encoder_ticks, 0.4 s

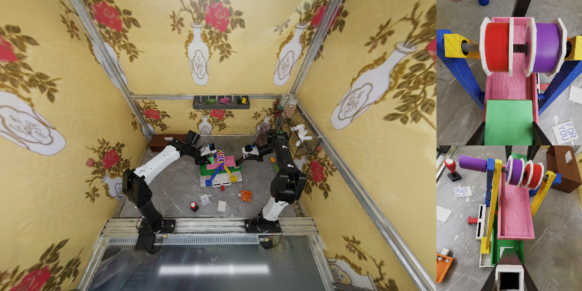R joints -7 100 97 -90 -50 -111, 317 -215 258, 7 76 -64, 96 11 24, 22. L joints -32 101 94 -53 28 40, 320 9 226, 12 -63 -77, -98 -17 -1, 44. Camera -134 -53 893, 65 0 -76, 0 -100 -1
1971,3183,3155,1021,1484,786,22,1680,3199,3112,1441,2369,2506,44

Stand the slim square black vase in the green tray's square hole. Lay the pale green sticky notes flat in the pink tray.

1971,3183,3155,1019,1484,786,0,1664,3223,3121,1451,2375,2498,0
